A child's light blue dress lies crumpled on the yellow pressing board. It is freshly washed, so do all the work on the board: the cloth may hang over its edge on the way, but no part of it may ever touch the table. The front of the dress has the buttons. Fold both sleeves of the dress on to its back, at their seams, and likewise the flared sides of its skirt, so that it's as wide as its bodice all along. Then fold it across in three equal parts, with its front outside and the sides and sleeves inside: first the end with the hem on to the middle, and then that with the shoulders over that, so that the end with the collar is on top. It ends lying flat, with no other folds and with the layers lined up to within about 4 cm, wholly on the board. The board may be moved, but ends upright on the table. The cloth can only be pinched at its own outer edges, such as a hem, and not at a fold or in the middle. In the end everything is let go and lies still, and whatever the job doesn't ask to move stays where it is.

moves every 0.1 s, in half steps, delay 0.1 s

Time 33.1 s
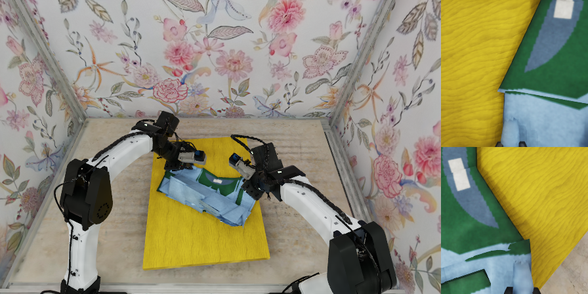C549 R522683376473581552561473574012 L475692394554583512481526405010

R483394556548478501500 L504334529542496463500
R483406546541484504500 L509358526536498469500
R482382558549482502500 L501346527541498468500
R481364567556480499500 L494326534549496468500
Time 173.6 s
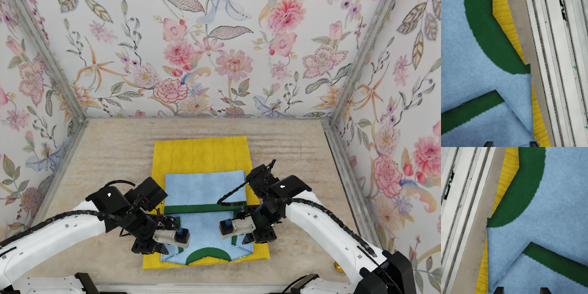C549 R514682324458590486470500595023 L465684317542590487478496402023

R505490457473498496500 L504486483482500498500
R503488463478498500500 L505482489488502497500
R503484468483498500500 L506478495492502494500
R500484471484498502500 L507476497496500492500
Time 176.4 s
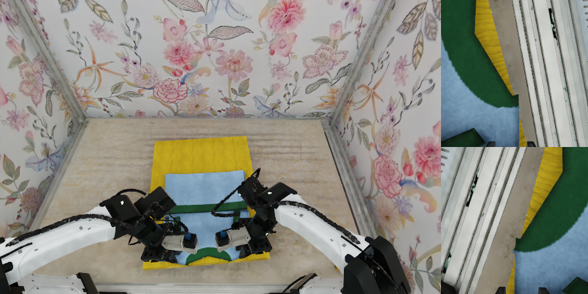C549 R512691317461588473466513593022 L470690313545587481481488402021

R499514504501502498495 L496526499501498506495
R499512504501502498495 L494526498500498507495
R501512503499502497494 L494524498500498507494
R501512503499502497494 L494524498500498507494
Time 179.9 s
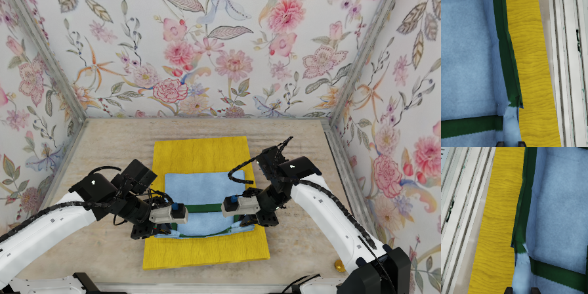C549 R512668333443581487477500597012 L467670327554584497496499400009

R490420561489516519500 L515410566498496474500
R491432564490516518500 L514422568499496477500
R492446548492512516500 L514434551500498478500
R491456552490514515500 L515440556500498478500
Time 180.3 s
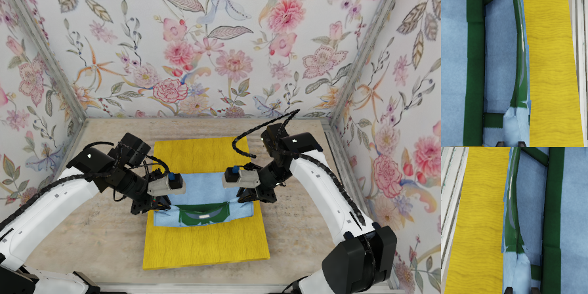C549 R510659346438578490485500599012 L466662341557582501504498400009

R491460559489516512500 L515446563500498478500
R491462552489516512500 L517448557500498478500
R491472559489516509500 L518460563499498480500
R492480562487518508500 L515466566498498482500
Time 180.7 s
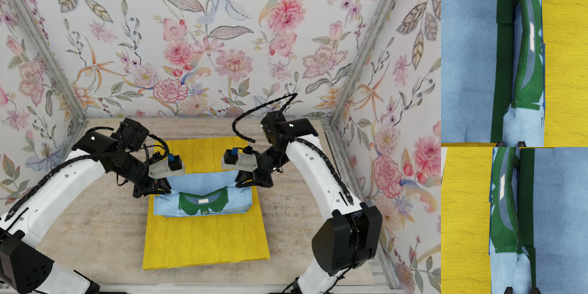C549 R510658356437577492491503600012 L465661351558582502510495401009

R492482558489516509500 L516464562498498482500
R496494560487516508500 L515478566498498482500
R495502564487514505500 L517486565495498482500
R495498557490512508500 L518482556498500482500
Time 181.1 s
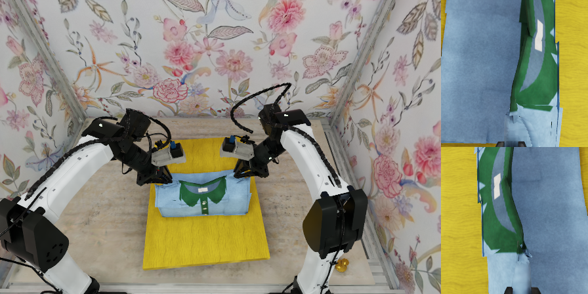C549 R509660367437577492498508600012 L465663362557582501515491402009

R496514553487510505500 L518496556495500482500
R497524547485510504500 L517506553495500482500
R497516544488508507500 L519500547496502481500
R499530538487506505500 L518514544495502479500
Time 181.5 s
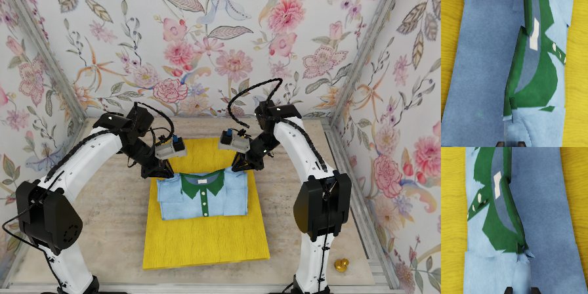C549 R508667376437577490502515599012 L464670370556583497518484403009

R501538534486506507500 L520520542495504479500
R499532530488504507500 L523514537497504479500
R499512523494504508514 L522494527502504479514
R497488515499504509511 L524472521507504478513
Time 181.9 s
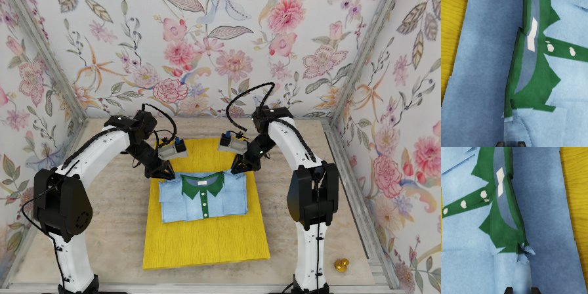C549 R508677380439577484504523597014 L464680374556582491519477405011

R499474509500504510506 L523458516510504478508
R498472506500504510500 L521458515510504478500
R498472506500504510500 L521458515507504478500
R498472506500504510500 L521458512507504478500
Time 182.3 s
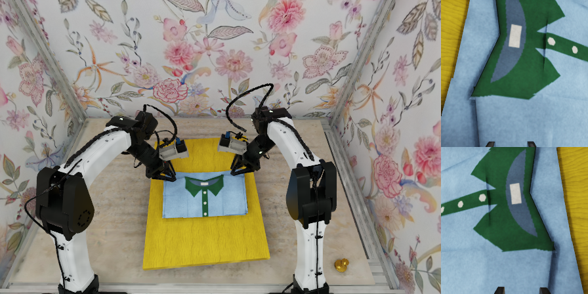C549 R508678381439577484504523597023 L464680375557582491518477405021

R496486527503502509500 L518472534508502481500
R495504543505502511500 L512494549505502486500
R495498543508500510525 L508490549501502491526
R496486531510500510525 L504482534496502495526
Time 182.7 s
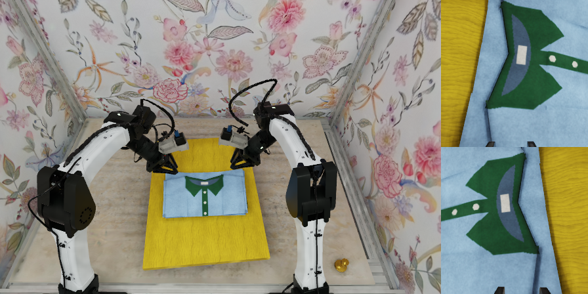C549 R508675386435575488505520598029 L466677381562578495516481403027

R499462512515500506519 L497462505499502497519
R503446495519502504507 L491448484503500499507
R509434477520504499500 L479444467506500502500
R515420464524506497500 L472428459515498503500
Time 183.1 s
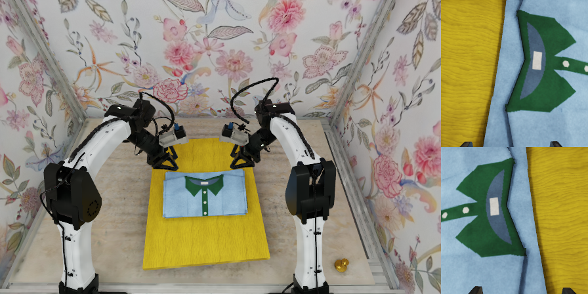C549 R508673388433574491505517598053 L465674385562578495516481403053

R522412454526510491500 L461410451525498505500
R528414449526514486500 L452404446529496507500
R533412440528518480495 L443402442533496513495
R538408437529520479495 L437404440533496515495
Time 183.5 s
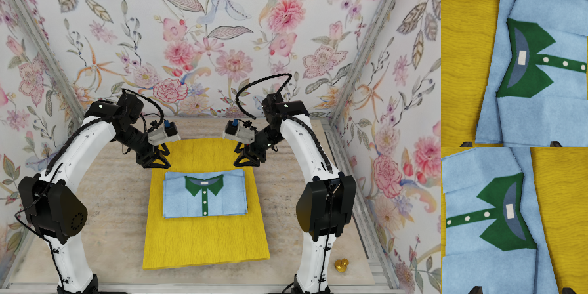C549 R511659380434575503510505599053 L460660379562578506517494402052

R538402429532520478494 L432404437536494518494
R541402426530522477494 L430404433536494518494
R530440448518518481494 L449438451523496516494
R522478471507512486494 L469474471511498512494
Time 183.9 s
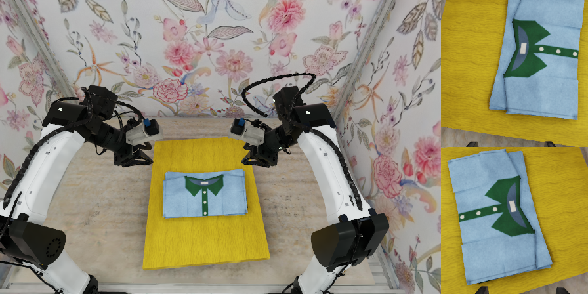C549 R515641369440577522519487597044 L451643370558578523519515403044

R514504497501508488494 L486502493502498508494
R510512507500506490494 L490510500498498506494
R507510504501504491494 L493508500498498506494
R505508506502504494495 L494508501499498504495
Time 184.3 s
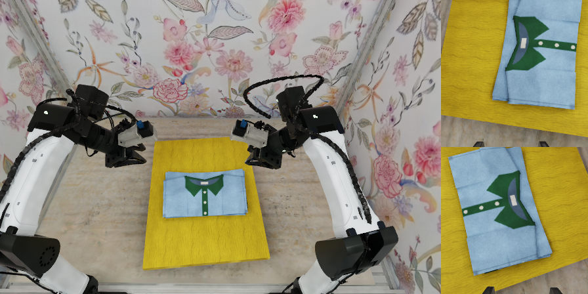C549 R517639367444579524521485597036 L449641367556579526519518404035

R502504504 L494506501
R502504504 L497504501
hold
hold
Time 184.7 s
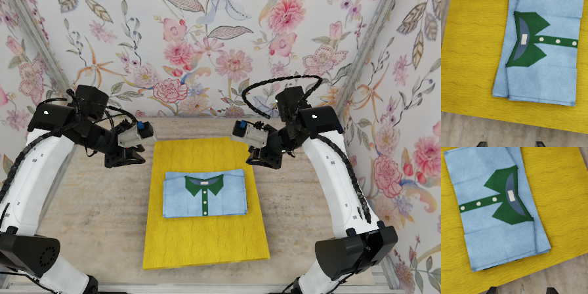C549 R518640367446580525522485596033 L448641367554580526519519404032

hold
hold
R498496499
R498496499
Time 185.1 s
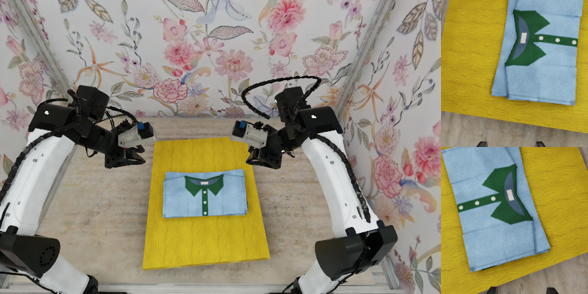C549 R518641368446580526523484596033 L448642367554580526519518404032

R499496497
R499496497
R499496497
hold
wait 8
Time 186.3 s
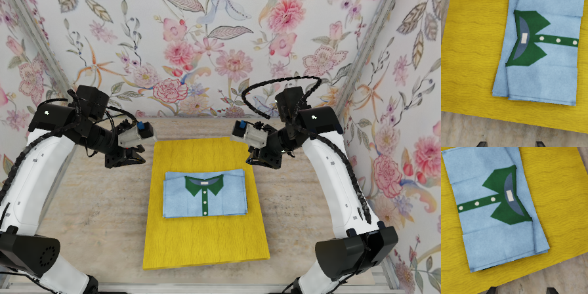C549 R518640367446580526522484596033 L448642367554580526519518404032

hold
hold
hold
hold
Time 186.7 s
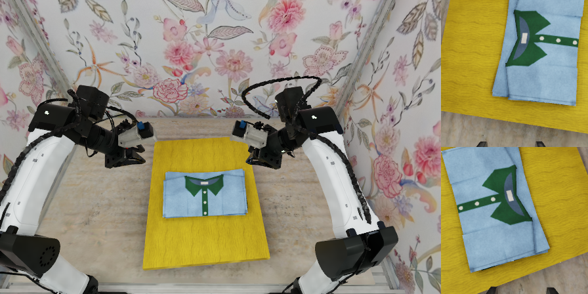C549 R518640367446580526523484596033 L448642367554580526519518404032

done
